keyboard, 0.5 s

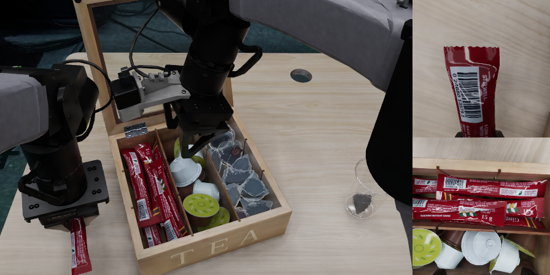R -33 412 364, -31 94 -14, -37 1 93, 59. L -183 494 270, -8 100 0, 94 7 34, 22. Camera 552, 1 75 66, 100 -1 0

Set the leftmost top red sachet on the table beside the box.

R> f1 L> f1 x4
